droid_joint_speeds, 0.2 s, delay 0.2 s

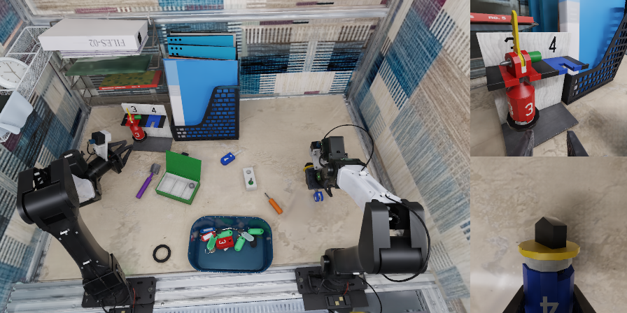R joints -3 78 44 -32 -4 -6, 300 -310 60, 39 4 -92, 8 -100 -1, 40. L joints 21 113 43 60 59 6, 446 322 112, 78 -62 -10, -62 -78 7, 32. Camera -148 -19 889, 56 -3 -83, -6 -100 0

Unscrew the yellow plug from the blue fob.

[0.43, -0.33, -0.58, 0.99, -0.55, 0.03, 1.00, -0.49, -1.01, 0.41, -2.18, -0.43, 0.45, 0.65]
